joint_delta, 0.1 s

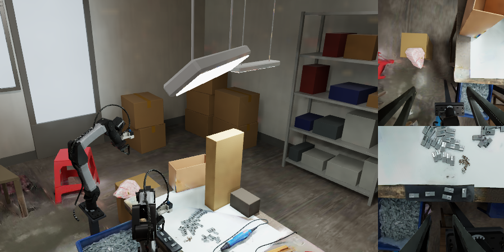R joints 55 59 42 -62 18 54, 147 -191 99, 36 -2 -93, -3 -100 2, 39. L joints 12 77 97 -83 6 12, 276 354 296, 46 0 -89, -2 -100 -1, 93. Camera -526 -1172 1089, 62 70 -35, 75 -67 0

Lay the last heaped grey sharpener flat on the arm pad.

R494504512502500500500 L500500500500500500501
